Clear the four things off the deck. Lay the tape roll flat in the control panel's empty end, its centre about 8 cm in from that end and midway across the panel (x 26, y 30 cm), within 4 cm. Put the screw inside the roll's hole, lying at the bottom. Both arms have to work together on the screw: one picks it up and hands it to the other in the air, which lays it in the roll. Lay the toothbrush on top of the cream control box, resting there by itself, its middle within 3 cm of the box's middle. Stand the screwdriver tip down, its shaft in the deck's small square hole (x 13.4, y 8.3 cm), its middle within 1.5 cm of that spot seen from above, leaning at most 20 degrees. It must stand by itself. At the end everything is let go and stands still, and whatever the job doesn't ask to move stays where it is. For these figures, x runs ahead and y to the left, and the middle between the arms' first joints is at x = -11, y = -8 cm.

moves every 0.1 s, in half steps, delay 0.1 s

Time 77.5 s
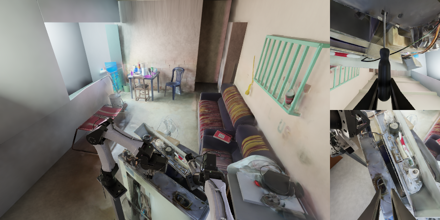C530 R524669374465570562588503547022 L483679424514555582402497519024

hold
hold
L509524499499500496490
L516548496497500490490
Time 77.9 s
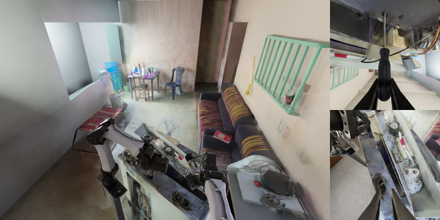C530 R524669374465570562588503547022 L483680424514555582402498518024

L513566498499500491490
L510568497498500494490
L509554499
L509542499499500496490
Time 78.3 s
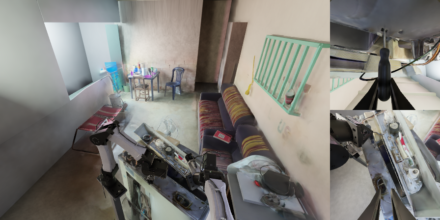C530 R524669374465570562588503547022 L483690424514555582402497518024

L504534499499502498490
L502530499501502502490
L500518500
L502510499
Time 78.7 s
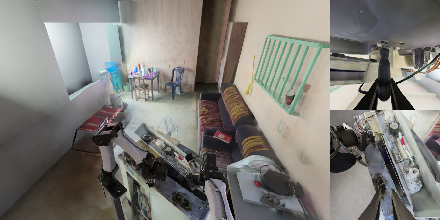C530 R524669374465570562588503547022 L483696424514555582402498518024

hold
hold
hold
L500500500500500500516
L500498500500500500516
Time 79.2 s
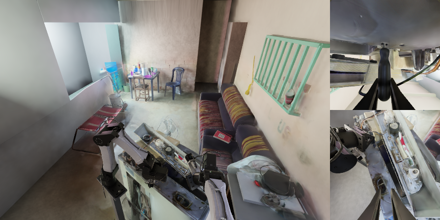C530 R524669374465570562588503547022 L483696424514555583402498518024

L500498500498500501514
hold
hold
hold
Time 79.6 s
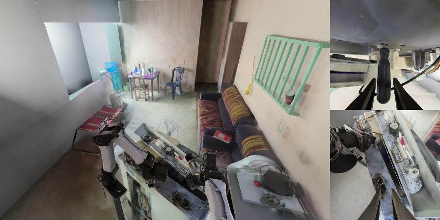C530 R524669374465570562588503547022 L483696424514555583402498518038

L481490484501496504509
L462482471502490506509
L455462448503492510519
L456444436503492510515
L462426436501492509512
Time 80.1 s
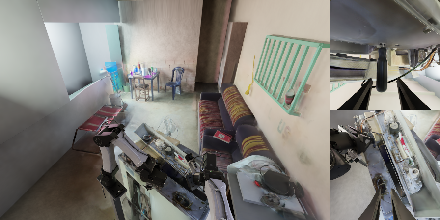C530 R524669374465570562588503547022 L481694418514554583402497518056

L460418445500492510505
L463432455498492511508
L466446460497492510506
L474472464498494511507
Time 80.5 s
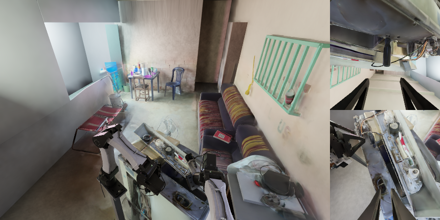C530 R524669374465570562588503547022 L481683407517553583402501520068

L482490468498496511500
L482498481499494513500
L480498492498494511500
L480494497498494511500
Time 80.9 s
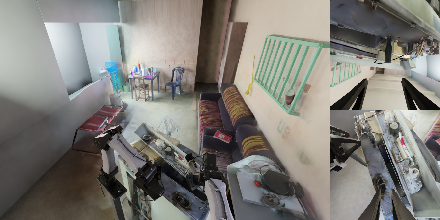C530 R524669374465570562588503547022 L481682403518553583402501520073

L482492498498494511500
L482492498498496511500
L482494498497496512500
L483496500498496511500
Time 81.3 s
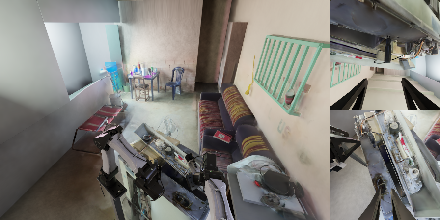C530 R524669374465570562588503547022 L481681402517554583402501519073

L486496501499498508500
L491496501
L496498501
hold
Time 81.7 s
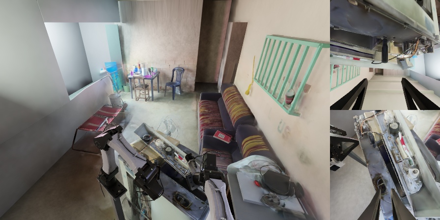C530 R524669374465570562588503547022 L479681402513555582402497518073

hold
hold
hold
hold
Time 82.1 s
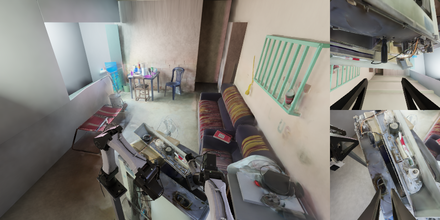C530 R524669374465570562588503547022 L478681402513555582402496518073

hold
hold
hold
hold
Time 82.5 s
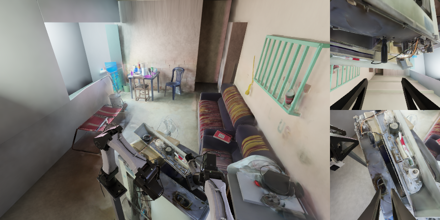C530 R524669374465570562588503547022 L478681402513555582402496518073

hold
hold
hold
hold
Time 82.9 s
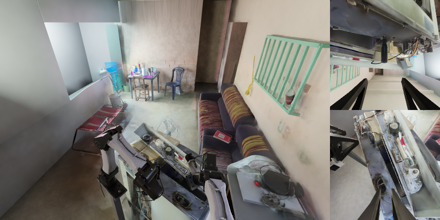C530 R524669374465570562588503547022 L478681402513555582402496518073

done
